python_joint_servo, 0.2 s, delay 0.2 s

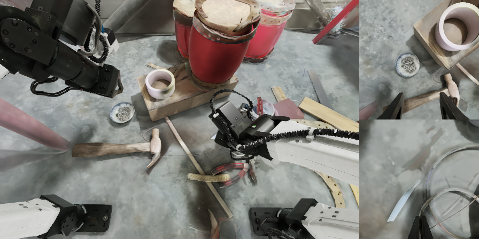R joints 40 88 44 -32 18 60, 252 -166 32, 37 -9 -92, -37 -93 -6, 3. L joints -22 86 86 -67 -3 -6, 322 191 225, 39 -10 -92, -26 -96 -1, 48. Camera 55 0 562, 45 1 -89, 2 -100 -1
right.servo_j([0.695, 1.538, 0.765, -0.554, 0.313, 1.052])
right.gripper.move(0.003)
left.servo_j([-0.382, 1.508, 1.503, -1.162, -0.052, -0.101])
left.gripper.move(0.048)

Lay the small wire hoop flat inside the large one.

right.servo_j([0.564, 1.535, 0.707, -0.451, 0.281, 0.878])
right.gripper.move(0.000)
